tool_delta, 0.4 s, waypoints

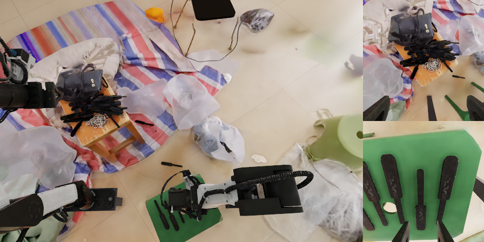R 49 900 23, -1 100 -2, 93 1 37, 33. L -407 525 299, 1 87 49, 100 -2 2, 94. Camera 837, -1 92 38, 100 1 0

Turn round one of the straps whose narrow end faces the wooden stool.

R503499499498502501499
